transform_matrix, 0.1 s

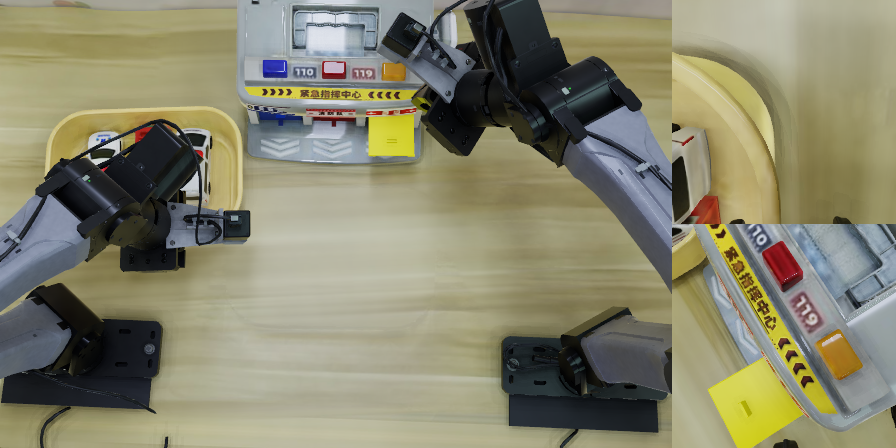R 269 -89 186, 28 51 -81, 87 -49 -1, 0. L 133 197 54, 8 -14 -99, -100 -6 -7, 41. Camera -87 -10 1053, 24 1 -97, 4 -100 0
right matrix: 0.402 0.872 0.280 0.269 0.708 -0.490 0.509 -0.089 0.581 -0.007 -0.814 0.186; gripper: 0.000
left matrix: 0.047 -0.996 0.082 0.133 -0.989 -0.058 -0.139 0.197 0.144 -0.074 -0.987 0.054; gripper: 0.041

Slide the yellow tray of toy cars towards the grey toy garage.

right matrix: 0.402 0.872 0.281 0.269 0.707 -0.490 0.510 -0.090 0.582 -0.006 -0.813 0.187
left matrix: 0.059 -0.993 0.102 0.138 -0.985 -0.075 -0.155 0.192 0.162 -0.091 -0.983 0.053
